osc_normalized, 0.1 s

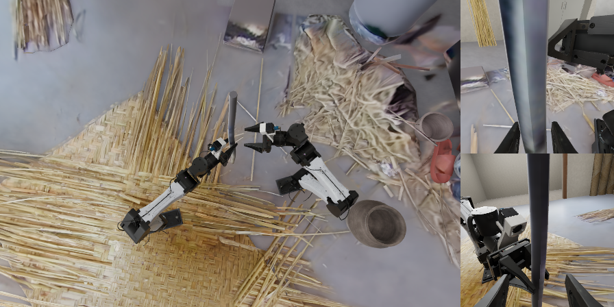R 219 -135 495, 32 95 -4, 94 -32 -12, 61. L 230 -77 426, 44 -89 -9, -89 -45 10, 33. Camera 2 -7 1480, 17 -5 -98, -27 -96 0

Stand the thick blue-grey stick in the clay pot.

[0.012, 0.064, 0.004, 0.001, -0.003, 0.008, -0.28, -0.001, -0.002, 0.000, 0.000, 0.000, 0.000, 1.00]
